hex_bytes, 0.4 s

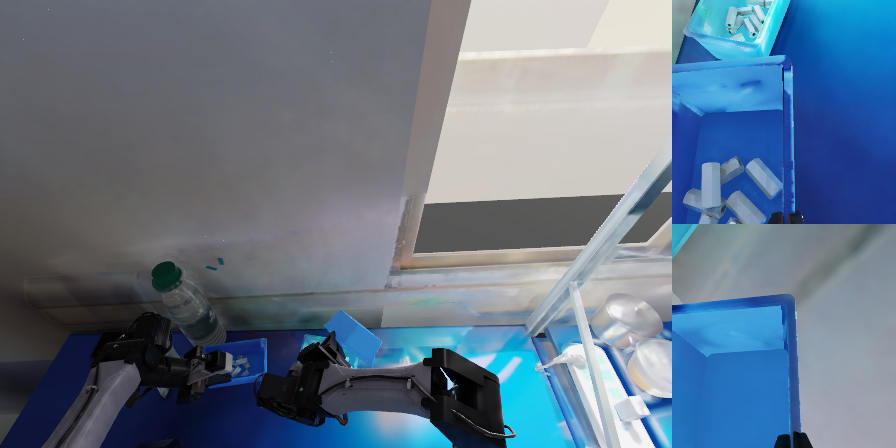R -24 712 341, 19 34 92, -66 -65 38, 3. L -266 759 269, 70 70 15, 13 9 -99, 3. Camera 892, -2 71 70, 100 2 0

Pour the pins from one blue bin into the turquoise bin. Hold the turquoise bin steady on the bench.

8257C880885985983CFFF800800800800800800FFF
